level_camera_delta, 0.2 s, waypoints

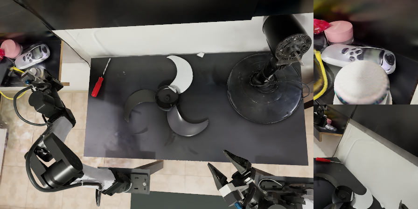R 47 740 -37, -67 -7 74, 69 -43 58, 60. L -617 826 282, -55 19 81, 83 -3 56, 43. Camera 1081, -18 97 18, 98 18 0

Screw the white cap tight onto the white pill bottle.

R500500500500500500501 L493505506500499500457
